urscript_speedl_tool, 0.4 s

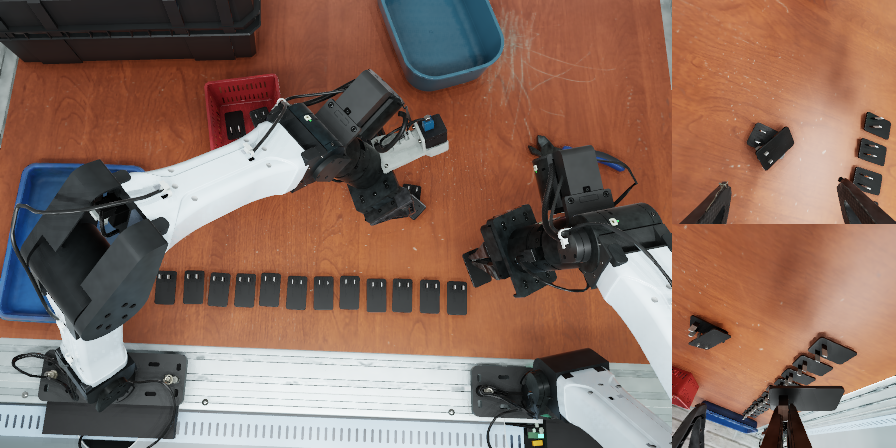R 208 756 160, -40 91 9, 36 24 -90, 5. L 100 765 262, 58 82 0, 29 -20 -94, 72. Camera 855, 2 96 26, 100 -2 0

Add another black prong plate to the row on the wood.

speedl(in_tool([0.043, 0.056, 0.021, 0.02, 0.26, 0.56]), a=5) # right
rq_move(255) # right
speedl(in_tool([0.015, 0.014, 0.040, 0.48, -0.33, -0.42]), a=5) # left
rq_move(57) # left
